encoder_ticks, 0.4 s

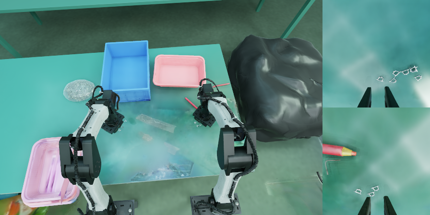R joints 1 117 85 -59 0 43, 373 -224 34, -1 0 -100, -68 -74 1, 18. L joints -3 117 85 -60 0 -59, 369 210 36, -3 0 -100, 83 -55 -2, 19. Camera 47 -16 899, 44 -1 -90, -6 -100 -2
2055,3374,3010,1377,2045,2539,18,2012,3374,3013,1365,2050,1372,19

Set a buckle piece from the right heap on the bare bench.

2059,3379,2987,1409,2045,2537,18,2009,3370,2981,1408,2054,1368,18
